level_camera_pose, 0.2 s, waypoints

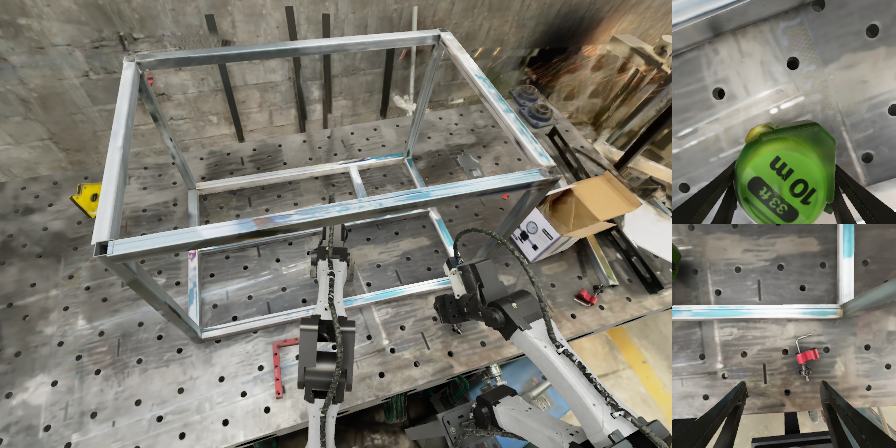R 315 808 306, -9 91 40, 98 0 22, 73. L 22 912 443, 4 94 34, 100 0 -9, 78. Camera 954, 3 83 55, 100 -3 0
R579702326491591540598500522073 L506728361504594534600500491078

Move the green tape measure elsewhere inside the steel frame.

R579702326491591540598500522074 L508712358504592539600499491071
